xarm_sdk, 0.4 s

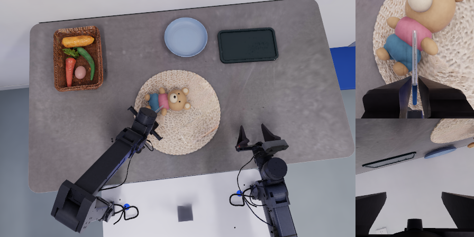R 244 -287 128, 97 8 -22, -2 97 25, 88. L 342 98 64, 49 -16 -86, -75 -58 -32, 7. Camera 134 16 1012, 20 -3 -98, -11 -99 1
right.set_servo_cartesian([243.6, -287.4, 128.0, 131.6, 70.2, 134.6])
right.set_gripper_position(850)
left.set_servo_cartesian([341.7, 98.5, 64.0, -159.5, -24.0, -60.7])
left.set_gripper_position(70)

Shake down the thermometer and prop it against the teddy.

right.set_servo_cartesian([243.6, -287.3, 128.1, 131.6, 70.2, 134.6])
left.set_servo_cartesian([339.9, 99.2, 60.4, -160.6, -23.1, -60.5])
left.set_gripper_position(0)
